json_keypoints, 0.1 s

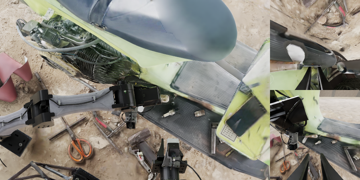R 261 -328 406, 78 46 -43, 49 -87 -4, 30. L 368 -140 285, 35 10 -93, -47 88 -7, 17. Camera 144 -279 1593, 17 10 -98, 51 -86 0
{"right": {"points": [167.0, -383.0, 456.9, 248.5, -306.4, 406.7, 273.0, -350.2, 404.7]}, "left": {"points": [326.0, -152.4, 397.0, 358.9, -123.5, 283.7, 376.2, -156.3, 286.5]}}

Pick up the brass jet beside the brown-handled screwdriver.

{"right": {"points": [167.1, -383.1, 456.9, 248.5, -306.5, 406.7, 273.0, -350.1, 404.7]}, "left": {"points": [331.3, -153.8, 387.2, 362.1, -126.7, 272.9, 379.4, -159.4, 275.9]}}
